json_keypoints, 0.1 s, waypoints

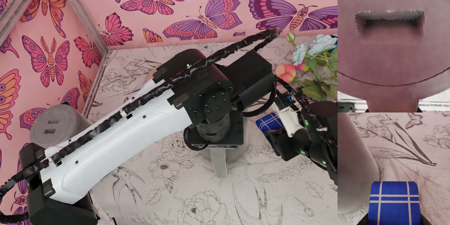R 321 -84 90, 61 48 -63, 57 -82 -7, 51. L 228 50 216, 18 1 -98, 3 -100 -1, 34. Camera -2 4 700, 50 27 -82, 14 -96 -23
{"right": {"points": [247.1, -141.4, 165.1, 300.7, -54.7, 92.5, 341.1, -113.1, 87.4]}, "left": {"points": [205.9, 48.9, 333.7, 228.3, 23.1, 215.5, 226.8, 77.1, 215.8]}}

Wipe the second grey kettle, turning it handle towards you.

{"right": {"points": [263.4, -153.0, 223.8, 310.7, -80.2, 139.5, 331.4, -102.5, 137.3]}, "left": {"points": [205.8, 53.3, 332.5, 225.4, 43.8, 214.1, 224.9, 63.8, 214.1]}}
